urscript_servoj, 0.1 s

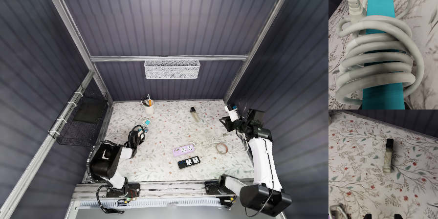R joints -19 67 69 -47 -33 -29, 327 -319 287, 74 33 -58, 41 -91 0, 22. L joints -12 95 24 38 -7 40, 379 243 41, 84 -6 -54, -43 -68 -59, 31. Camera -86 49 912, 63 -1 -78, -2 -100 -1
servoj([-0.3368, 1.1725, 1.2079, -0.8182, -0.5844, -0.5003]) # right
rq_move(196) # right
servoj([-0.2099, 1.6603, 0.4249, 0.6659, -0.1294, 0.7014]) # left
rq_move(172) # left

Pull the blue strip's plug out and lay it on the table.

rq_move(195) # right
servoj([-0.2496, 1.6011, 0.4349, 0.5966, -0.1688, 0.6802]) # left
rq_move(255) # left
